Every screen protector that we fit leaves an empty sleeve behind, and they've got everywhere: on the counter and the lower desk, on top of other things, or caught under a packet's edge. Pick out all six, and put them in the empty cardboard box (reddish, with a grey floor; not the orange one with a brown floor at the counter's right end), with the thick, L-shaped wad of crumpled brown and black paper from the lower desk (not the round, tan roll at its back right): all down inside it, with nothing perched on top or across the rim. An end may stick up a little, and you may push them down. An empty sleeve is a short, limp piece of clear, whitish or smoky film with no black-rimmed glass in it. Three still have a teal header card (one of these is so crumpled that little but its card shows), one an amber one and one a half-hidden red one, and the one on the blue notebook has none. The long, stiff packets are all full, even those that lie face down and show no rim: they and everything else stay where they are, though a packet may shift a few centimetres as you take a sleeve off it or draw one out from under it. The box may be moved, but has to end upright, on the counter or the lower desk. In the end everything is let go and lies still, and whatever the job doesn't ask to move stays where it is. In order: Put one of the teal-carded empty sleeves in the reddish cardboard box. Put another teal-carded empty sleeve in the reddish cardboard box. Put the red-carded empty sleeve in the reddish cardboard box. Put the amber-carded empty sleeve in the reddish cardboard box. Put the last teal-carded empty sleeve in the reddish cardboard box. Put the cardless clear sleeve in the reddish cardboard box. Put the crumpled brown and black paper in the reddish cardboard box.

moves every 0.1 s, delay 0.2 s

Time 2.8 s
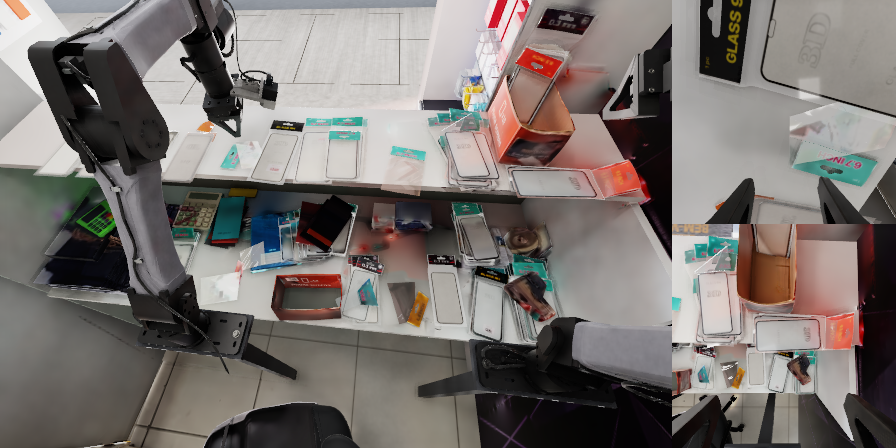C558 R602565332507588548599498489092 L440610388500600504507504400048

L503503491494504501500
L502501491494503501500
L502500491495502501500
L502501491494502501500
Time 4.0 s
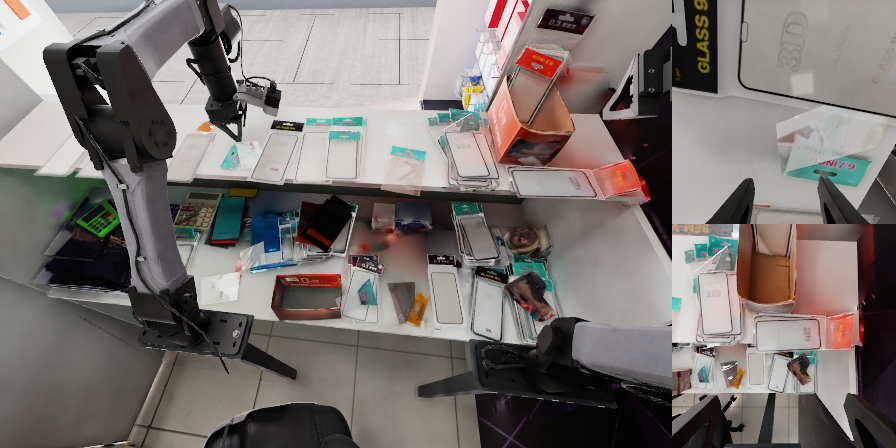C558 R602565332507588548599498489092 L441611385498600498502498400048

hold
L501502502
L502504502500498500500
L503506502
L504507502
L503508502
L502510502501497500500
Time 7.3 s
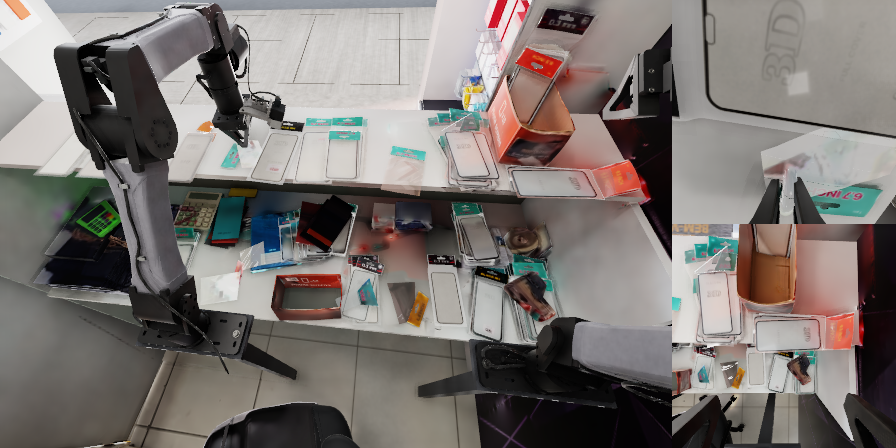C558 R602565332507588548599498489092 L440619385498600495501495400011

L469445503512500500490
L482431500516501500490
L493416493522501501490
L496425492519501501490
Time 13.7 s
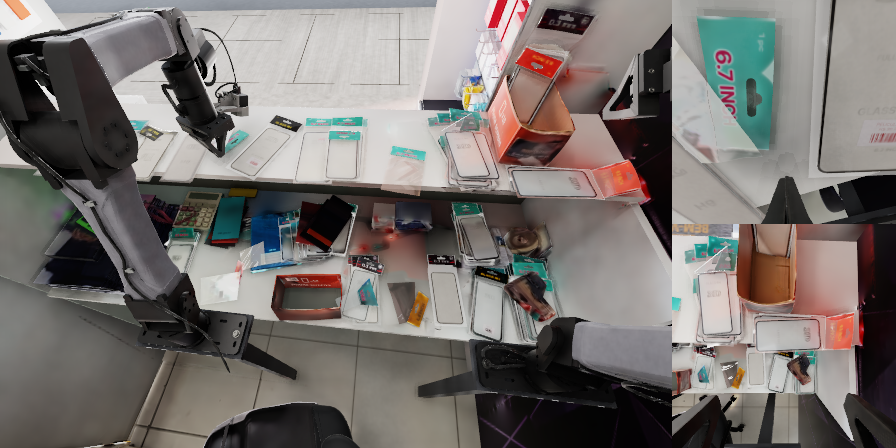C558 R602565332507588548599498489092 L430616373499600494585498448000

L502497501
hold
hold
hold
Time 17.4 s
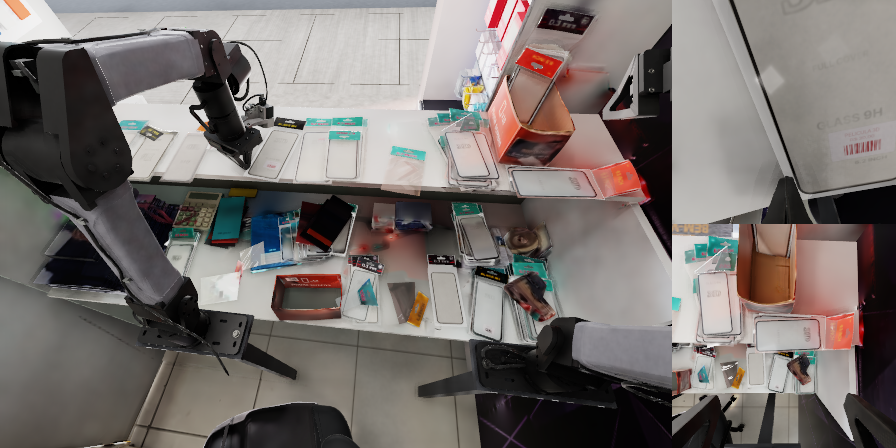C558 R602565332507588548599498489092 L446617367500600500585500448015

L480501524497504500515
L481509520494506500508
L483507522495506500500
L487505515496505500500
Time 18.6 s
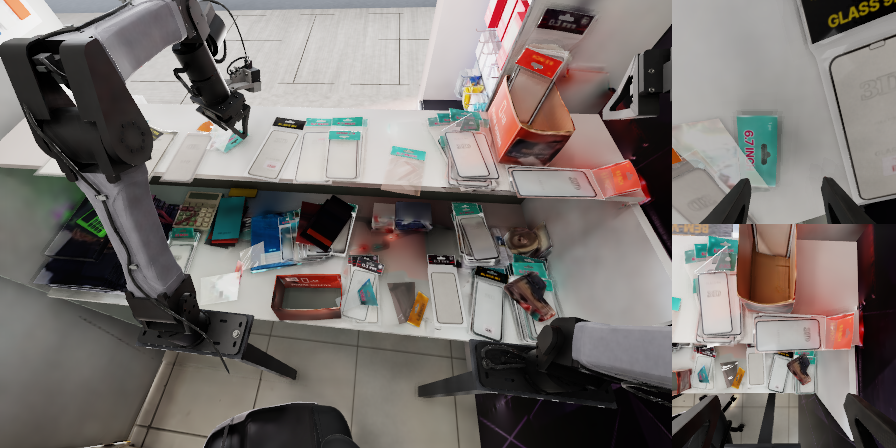C558 R602565332507588548599498489092 L438610387504600508582502443053

L490509505495503500500
L491509502495502500500
L493510500495502501500
L494510498495501501500
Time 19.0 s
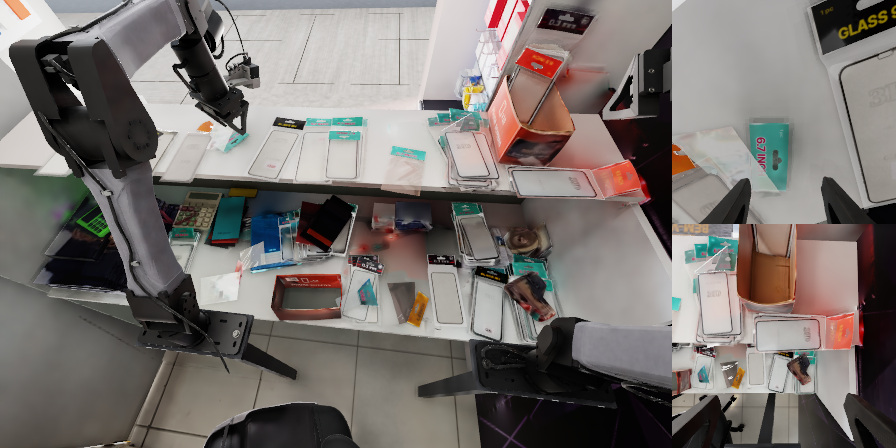C558 R602565332507588548599498489092 L437610389504600509581502441053

L494510499495501501500
L494510499495501501500
L494510499495501501500
L494509499496501500500
L495505498
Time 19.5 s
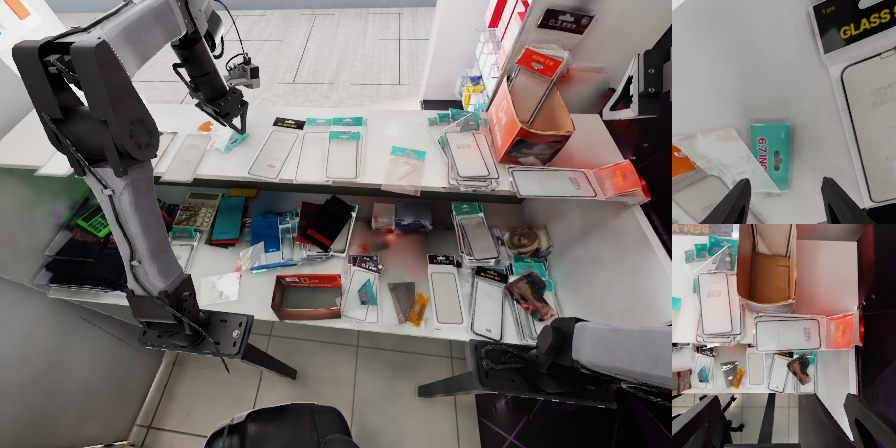C558 R602565332507588548599498489092 L437611389504600507581501441053

L497501499
hold
hold
hold
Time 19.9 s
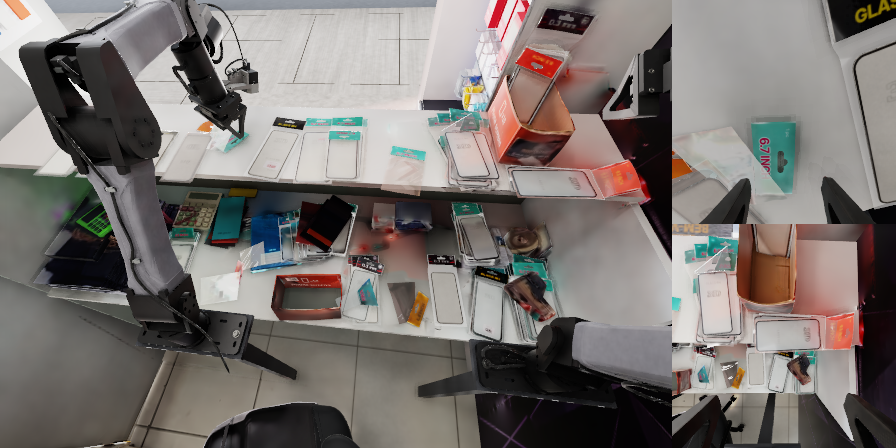C558 R602565332507588548599498489092 L435612388504600504580499441053

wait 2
L499502499
L498504498499500501500
L496506497
L495508496
L495511496
L495513496
L496511499
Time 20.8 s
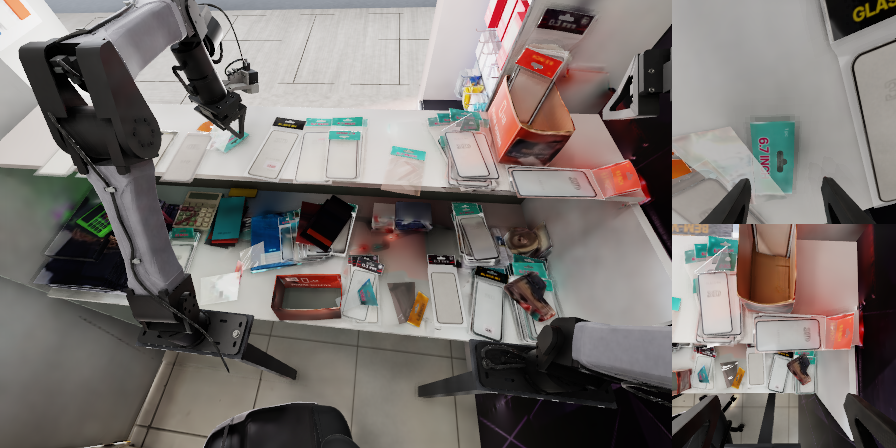C558 R602565332507588548599498489092 L435613387504600503580498440053

L497510502
L497508504503501501500
L497508504503501501500
L497508504503500501500
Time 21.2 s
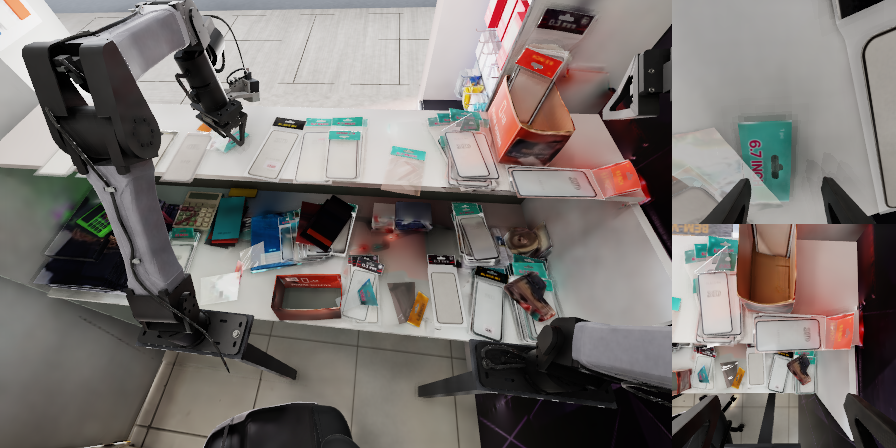C558 R602565332507588548599498489092 L435617386504600500580497440053

L497510503
L497511502
L498511503
L498511503
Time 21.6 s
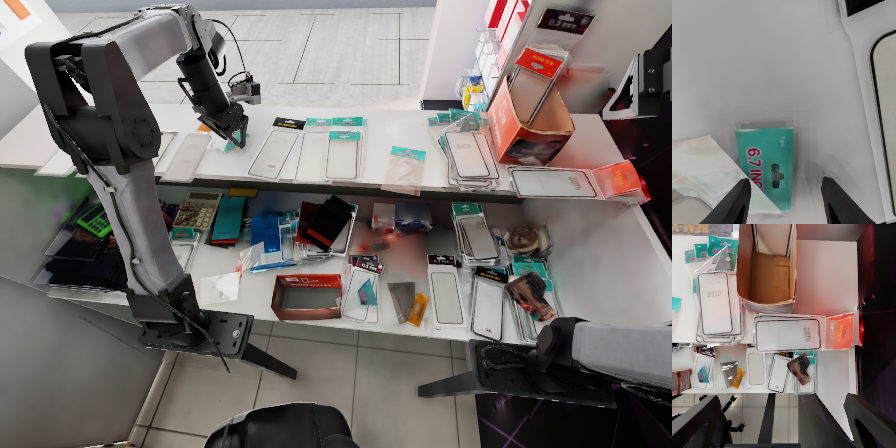C558 R602565332507588548599498489092 L435619386504600500580497440053

L500500500500500500500
hold
hold
hold
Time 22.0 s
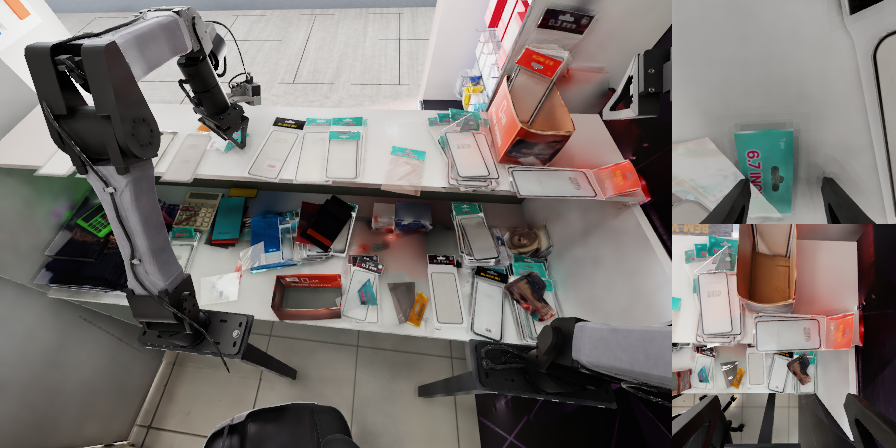C558 R602565332507588548599498489092 L435619387504600501580497440053

L500502501
L500504501
L500504501500500500460
L500504501500500500460
L500503500500500500466
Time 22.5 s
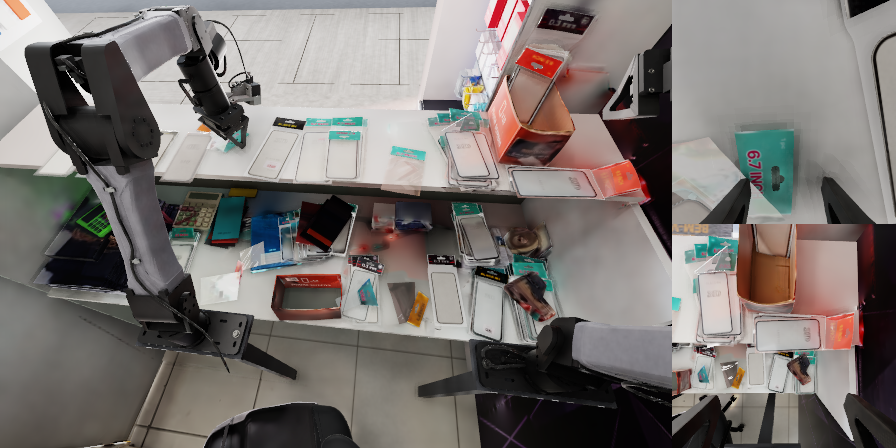C558 R602565332507588548599498489092 L435619387504600501580497440034

L500503500500500500485
L499503500500500500491
L500503500500500500491
L500503500500500500491
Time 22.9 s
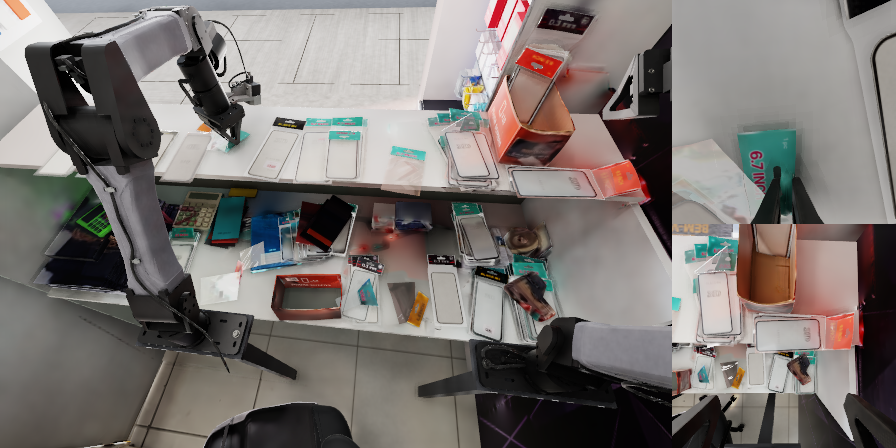C558 R602565332507588548599498489092 L435619387504600501580497440009

L500486503503500500491
L500469506507500500491
L501451507510500500491
L501437505513500500491
L502426497515501500491
L504419489516502500491
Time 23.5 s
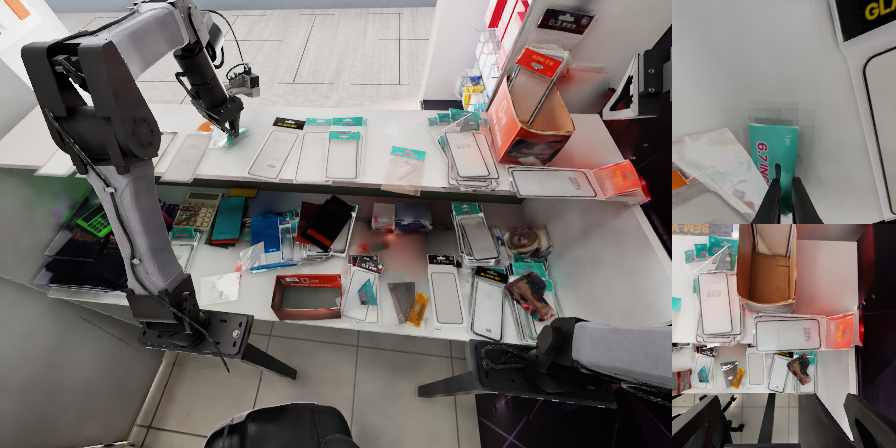C558 R602565332507588548599498489092 L435612391505600508580501439009

L503432487513502500491
L503449489510502500491
L502470490505501500491
L502481491
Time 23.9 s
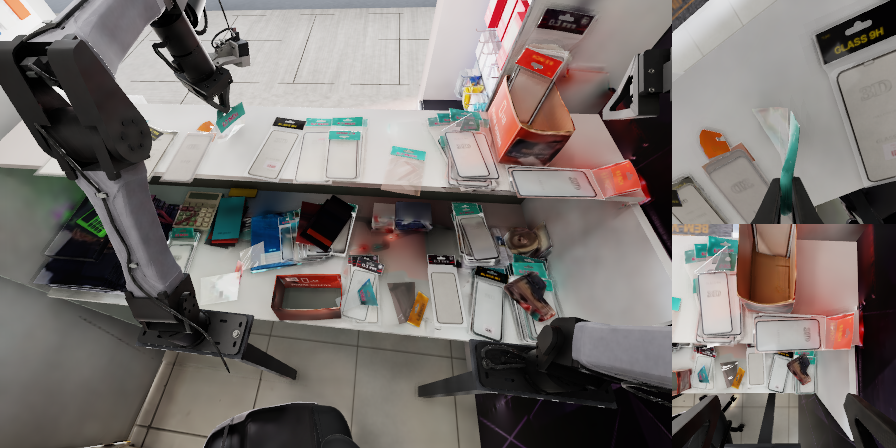C558 R602565332507588548599498489092 L435596390505598519579508439009

L502482493503501500491
L502481495504501500491
L502481496504501500491
L501483497504500500491
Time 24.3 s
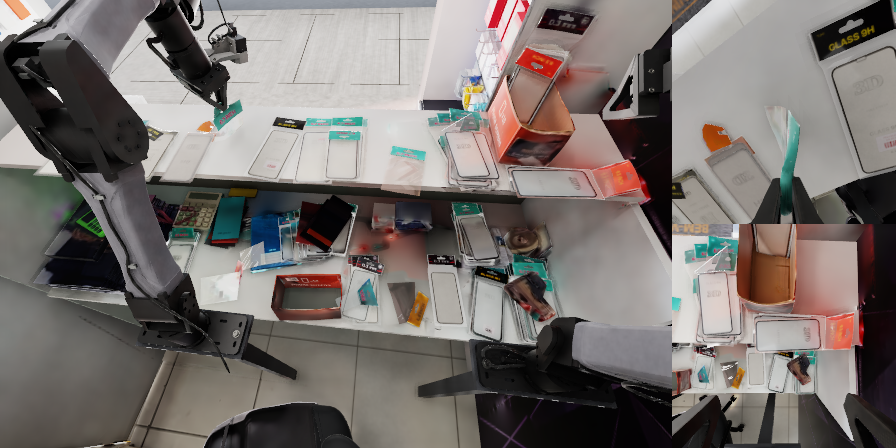C558 R602565332507588548599498489092 L435596389505598518579507439009

L501487498503500500491
L501495499
hold
L501504501
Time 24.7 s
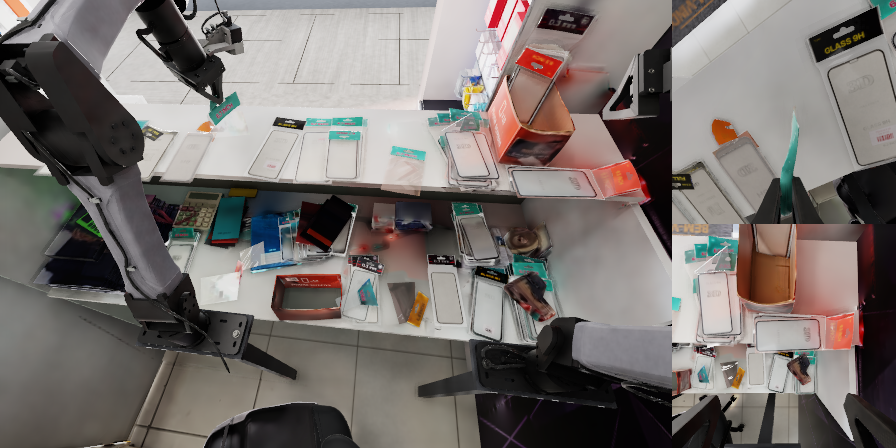C558 R602565332507588548599498489092 L435591388505597522579509439009

L500504501
L500504501
L500504501
L500504501
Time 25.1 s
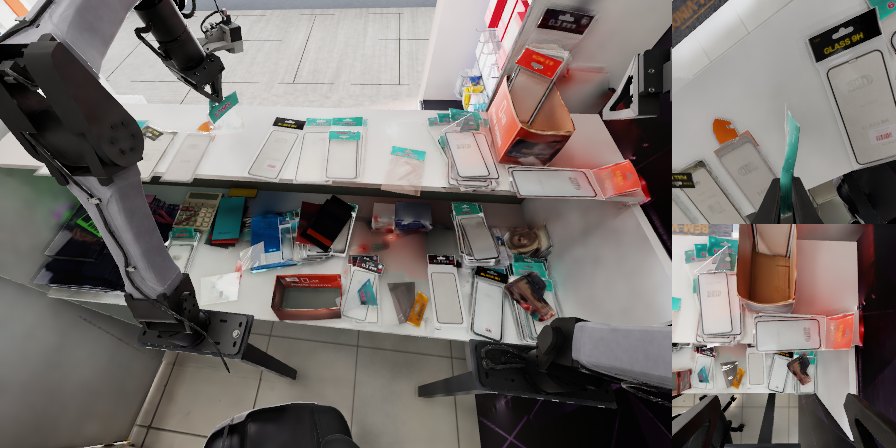C558 R602565332507588548599498489092 L435590388505597522579509439009

L500504501
L500504501
L500504501
L500504500
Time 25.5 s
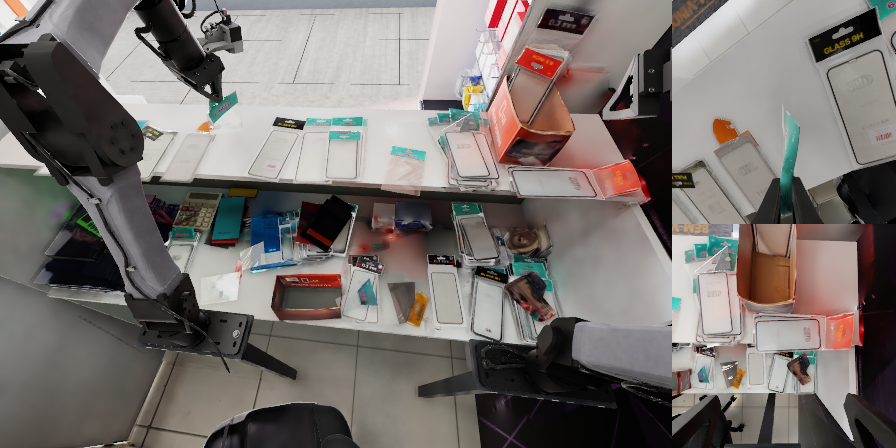C558 R602565332507588548599498489092 L435590388505597522579509439009

L500504500
L500504500
L500503500
L500503500
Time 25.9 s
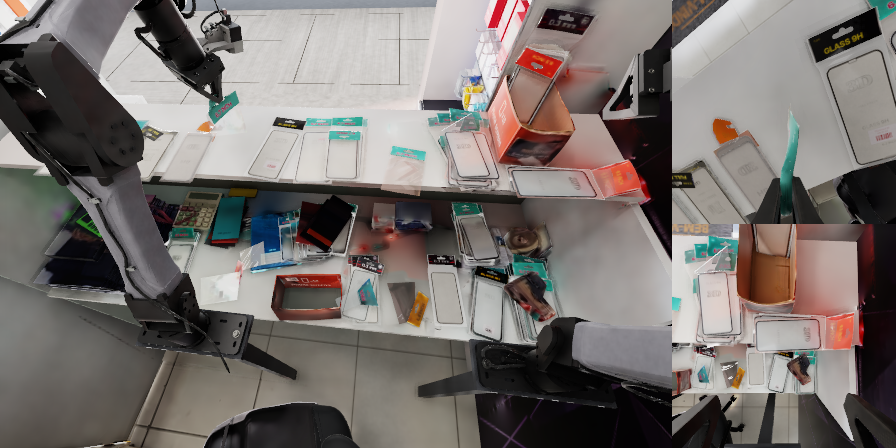C558 R602565332507588548599498489092 L435590388505597522579509439009

L500503500
L500503500
L500503500
L500503500
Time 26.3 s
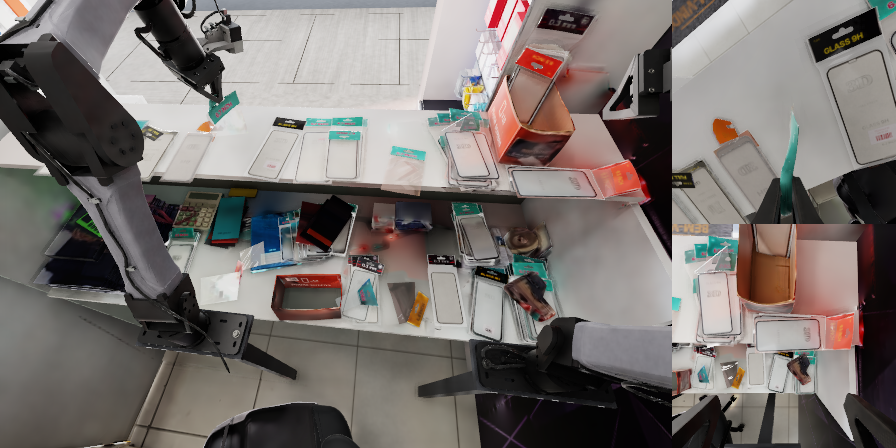C558 R602565332507588548599498489092 L435590388505597522579509439009

L500503500
L500503500
L500503500
L500503500
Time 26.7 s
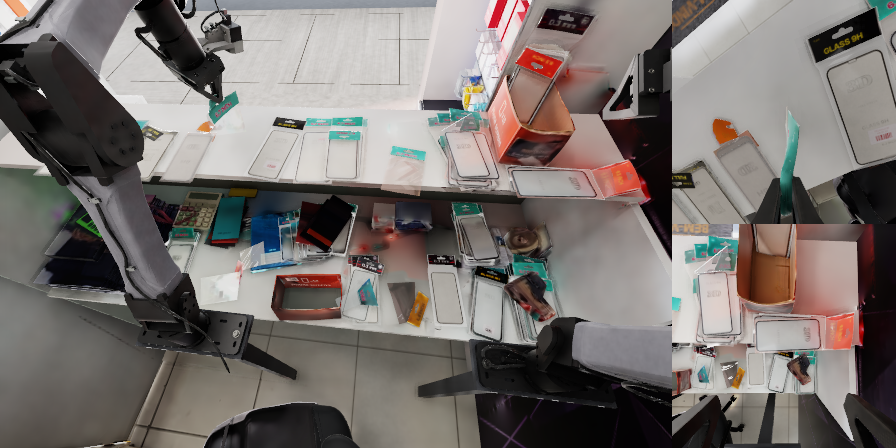C558 R602565332507588548599498489092 L435591388505597522579509439009

hold
hold
hold
hold
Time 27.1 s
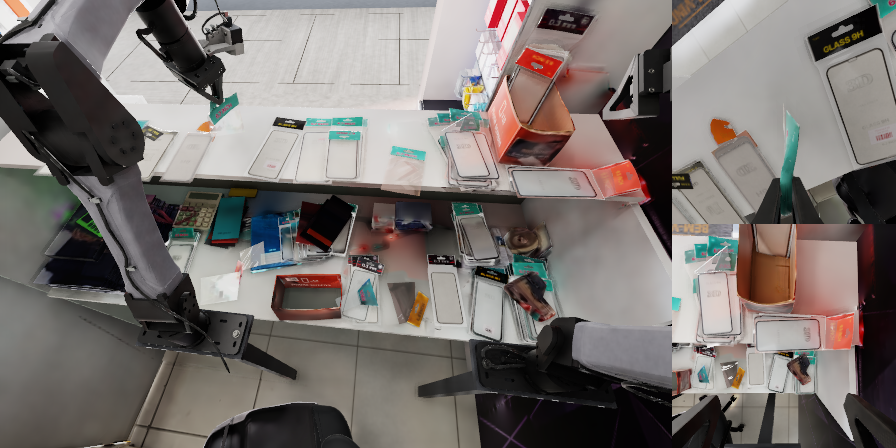C558 R602565332507588548599498489092 L435591388505598521579509439009

hold
hold
hold
hold
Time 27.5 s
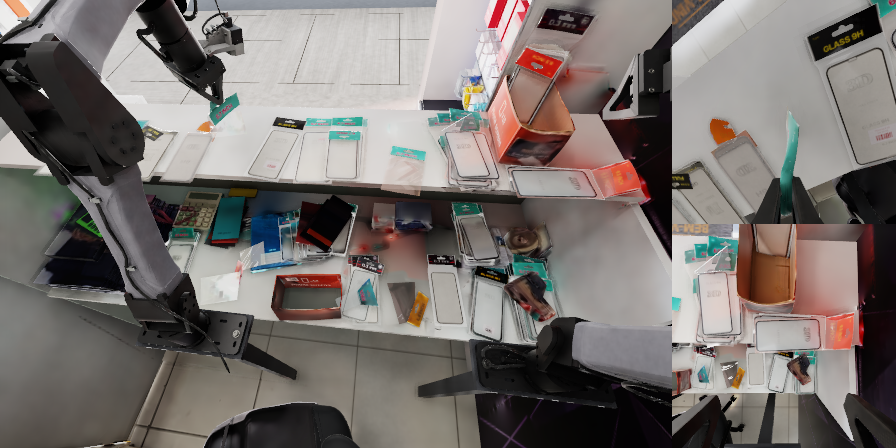C558 R602565332507588548599498489092 L435591388505598521579509439009

hold
hold
hold
hold
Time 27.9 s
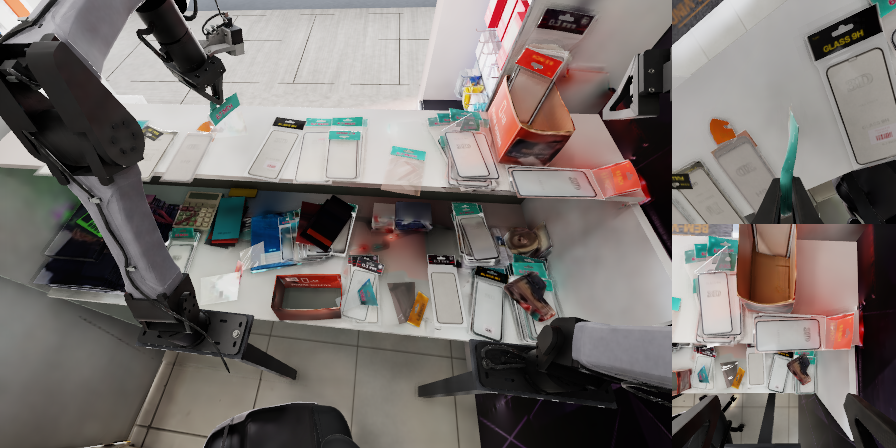C558 R602565332507588548599498489092 L435591388505598521579509439009

hold
hold
hold
hold
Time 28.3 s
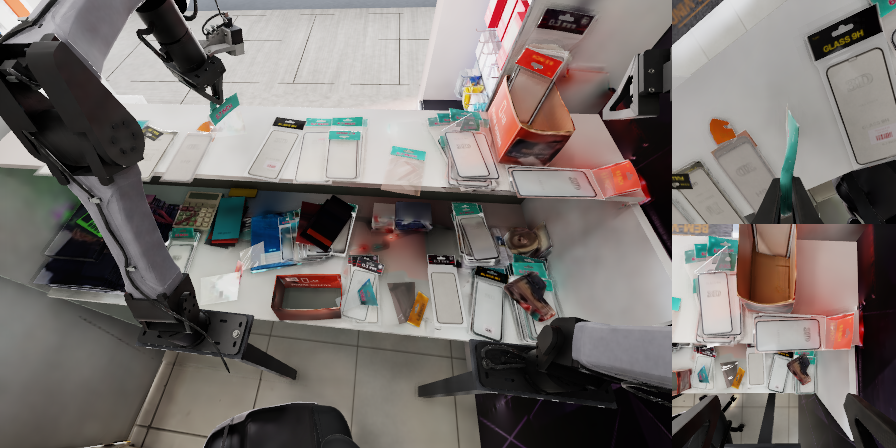C558 R602565332507588548599498489092 L435591388505598521579509439009

hold
hold
hold
hold
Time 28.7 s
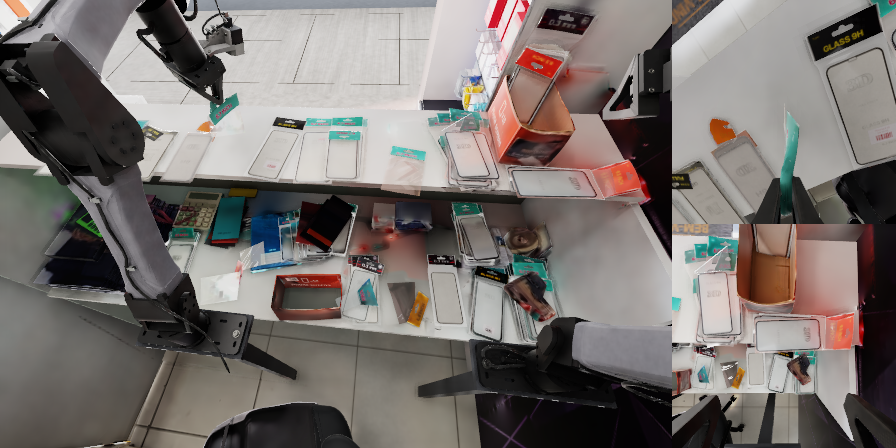C558 R602565332507588548599498489092 L435591388505598521579509439009

R490506507497500501460 L505504487501503501491
R480512514495501502460 L511509474501505502491
R479514516494501502471 L512504473503506502491
R478516519493504502491 L513489475510507502491
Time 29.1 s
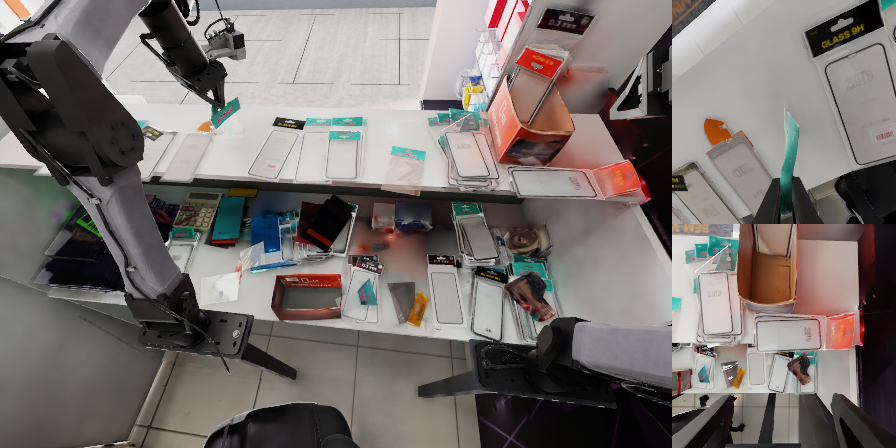C558 R599566334505588547600499491053 L437598383505599513578504437009

R479516520493506502500 L511485478513508501491
R478514520493506501500 L510490476511508502491
R477514521494507501500 L511494475510508502491
R475513521494507500500 L513497475510509502491
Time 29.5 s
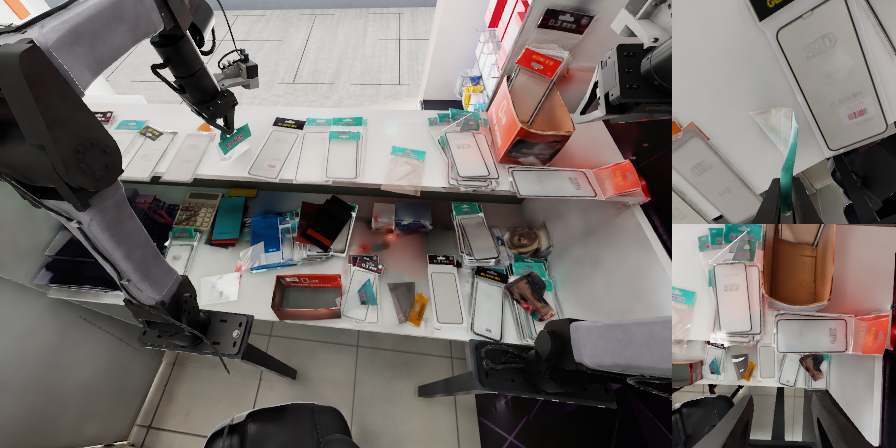C558 R589572340502593538600501492045 L442601371505599513573505431009

R474514520494507500500 L512498473510509502491
R473516520494507500500 L513497473510509501491
R473519517494508500500 L513499474510509501491
R471519517494508500500 L514501472510509501491
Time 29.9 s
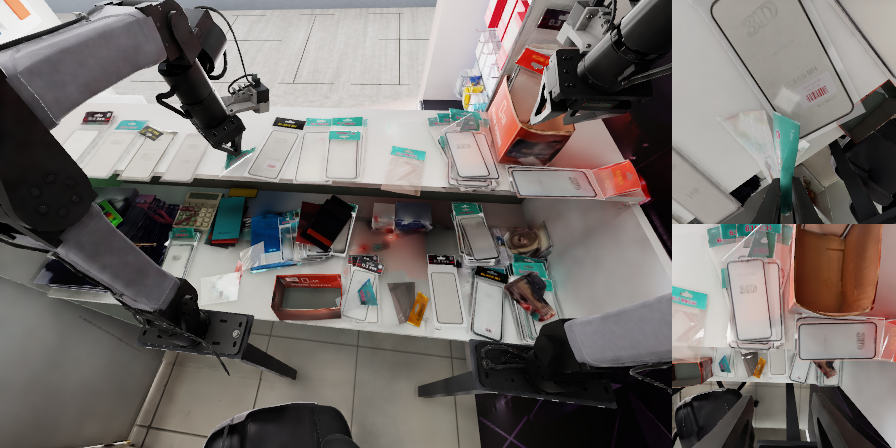C558 R580578346501595530599502489045 L447605360505599514566508425009

R480512513497507500500 L509497484509507501491
R480512513497507500500 L510499485509507501491
R479514512497507499500 L512503485508507500491
R472519515496506499500 L516510475506510501491
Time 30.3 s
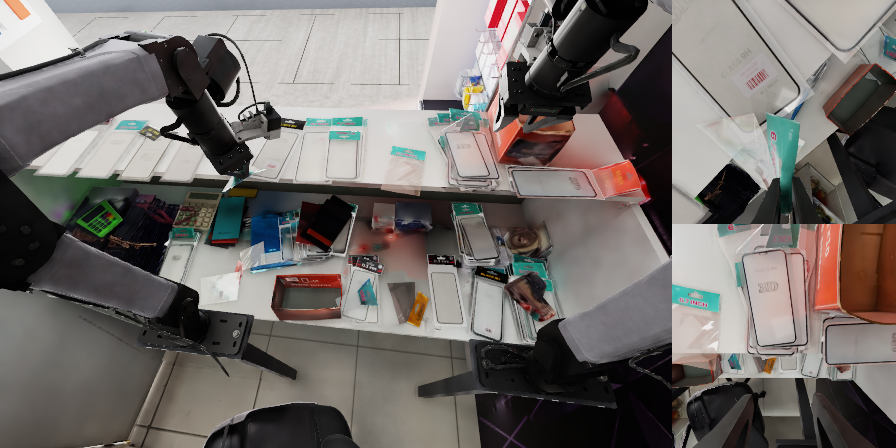C558 R571584349501597524599502485045 L451609350505599516558510419009

R477517513496505499500 L512504483506507500491
R479517514497506499500 L513506487507507499491
R479515515498506499500 L514510487506507499491
R473518516498506499500 L518516481505510500491
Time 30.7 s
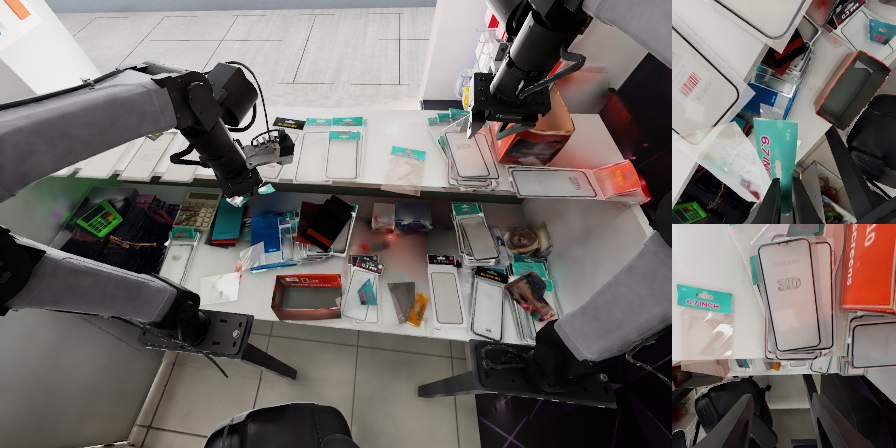C558 R563590352501598518598502483045 L456615341505599514548510413009

R478516513498505499500 L515509488505507499491
R481517512498505499500 L516509491505507499491
R482516512499505499500 L518512491504508499491
R479517514499505499500 L522519486502511500491
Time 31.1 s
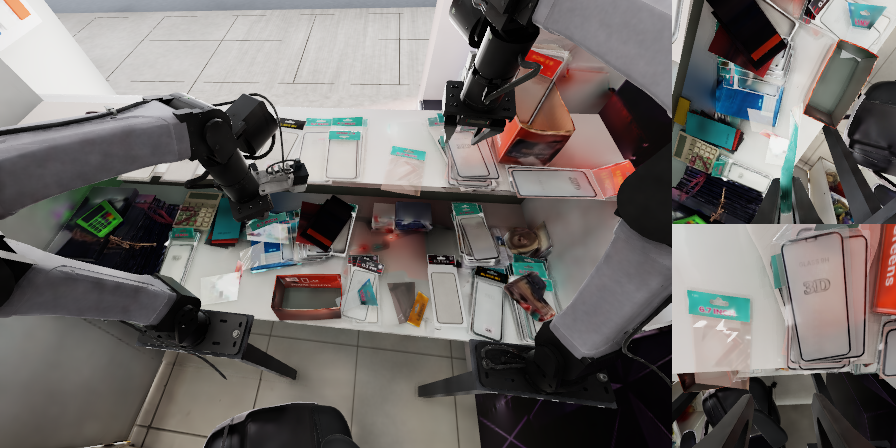C558 R555596356501599514598501480045 L460622333505599511537509407009

R482515511499504498500 L516513491502508499491
R484516510499504498500 L517515492501508500491
R486517510499504498500 L520519491499510501491
R485518510499504498500 L523524487497512502491
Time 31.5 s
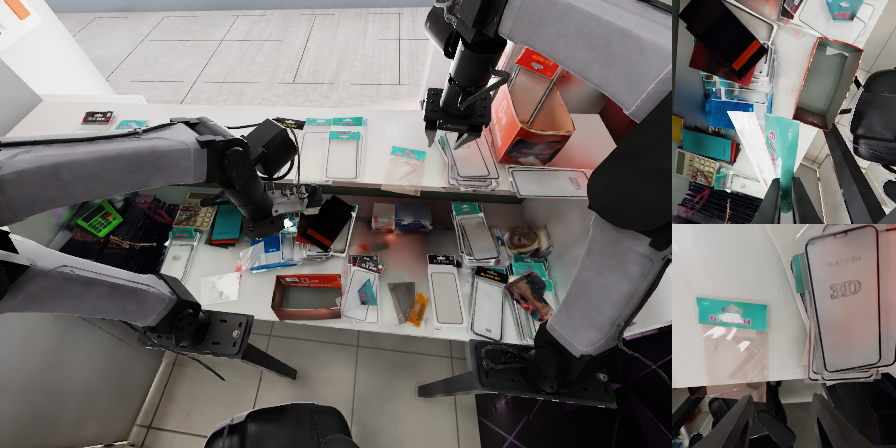C558 R549601358502599512597501477045 L465628328504599510525508403009

R486522509499504498500 L521527484496513503491
R489524508499503498500 L521527482496513503491
R492522506499503498500 L519523483496513502491
R496518503499502497500 L515528488497510501491
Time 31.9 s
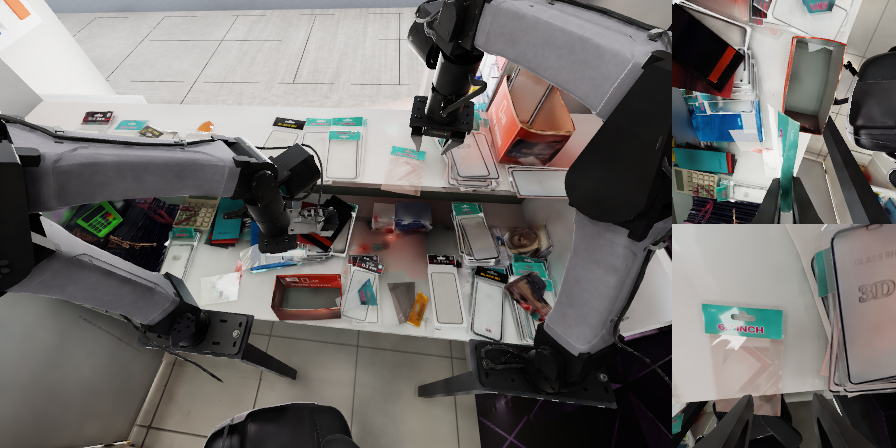C558 R545605361501599511597502475045 L472638321499600503509503400009

R499516499498502497500 L511533492498507500491
R500513498497501497500 L509539492498506499491
R501511498497501497500 L509529496499505498491
R501511498497501497500 L510529500500503496491
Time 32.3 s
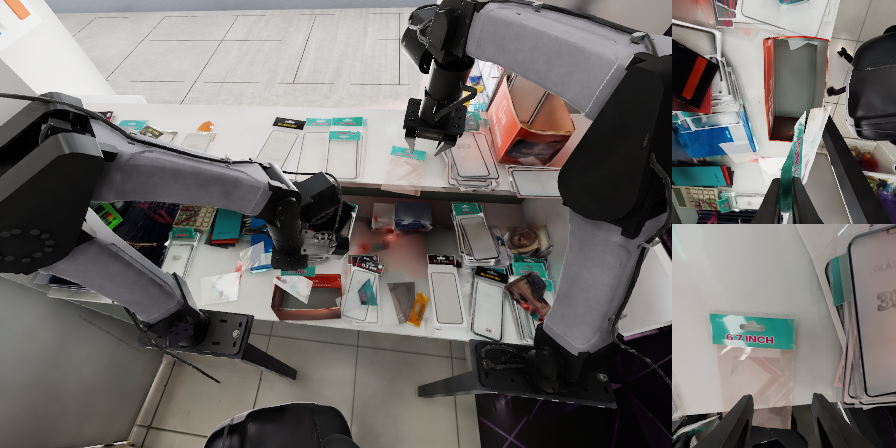C558 R544607362501599513596503474045 L473649316493600499500499400009

R501510498497501497500 L512531503501502494491
R501509498498501497500 L509538502500501495491
R501505498499500497500 L508542501500501495491
R501502498 L512542503501501494491
